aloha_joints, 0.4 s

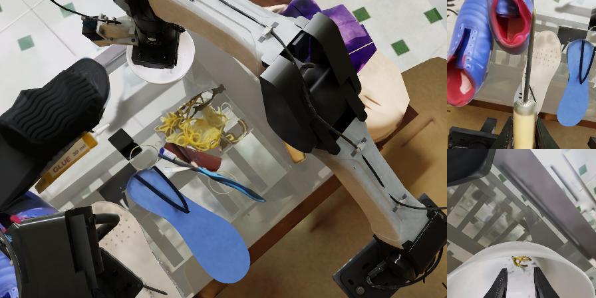R joints 10 143 131 -72 0 -35, 502 -145 36, 10 1 -100, 70 -71 6, 30. L joints -27 77 71 -73 -9 -38, 239 135 168, 24 6 -97, 20 -98 -1, 22. Camera 153 4 746, 21 -17 -96, -64 -77 0
[-0.477, 1.340, 1.235, -1.274, -0.156, -0.660, 0.24, 0.171, 2.503, 2.290, -1.257, 0.007, -0.610, 0.33]

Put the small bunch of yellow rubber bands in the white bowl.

[-0.477, 1.340, 1.235, -1.274, -0.156, -0.660, 0.12, 0.167, 2.363, 2.202, -1.243, 0.003, -0.612, 0.33]
